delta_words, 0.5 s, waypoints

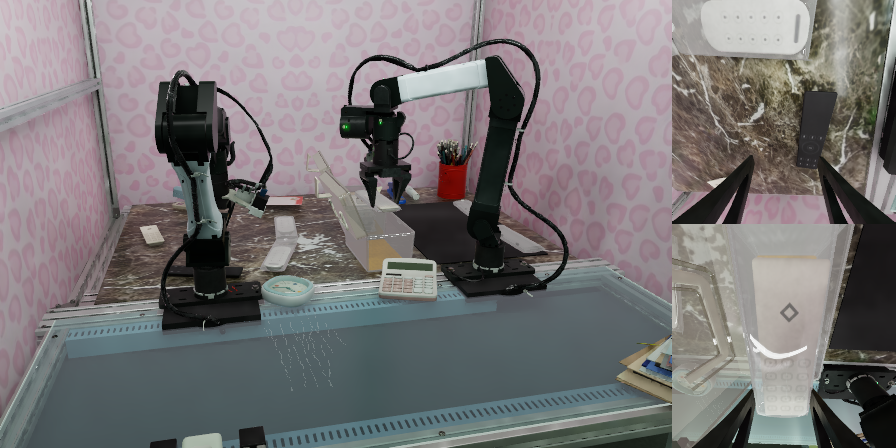R 110 365 1221, 0 100 -5, 96 1 26, 53. L -263 425 1196, 0 99 12, -5 12 -99, 65. Camera 520, 0 32 95, 100 0 0

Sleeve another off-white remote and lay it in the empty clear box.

R right 3 away 2 tipright 1 close 41 L right 3 down 12 near 31 tipnear 7 open 1
